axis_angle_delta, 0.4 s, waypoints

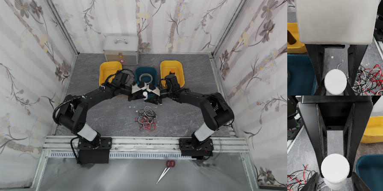R 255 -7 135, -1 92 -39, 100 0 -1, 54. L 256 15 156, 1 -86 -51, -100 -2 1, 28. Camera -193 6 963, 48 1 -88, 1 -100 0

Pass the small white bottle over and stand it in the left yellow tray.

right position: -6.7 -7.1 -1.5; rotation: -0.50 -0.57 0.65 24.1; gripper: 5.5
left position: 6.3 8.7 -0.7; rotation: 0.03 0.08 1.00 24.6; gripper: 0.0
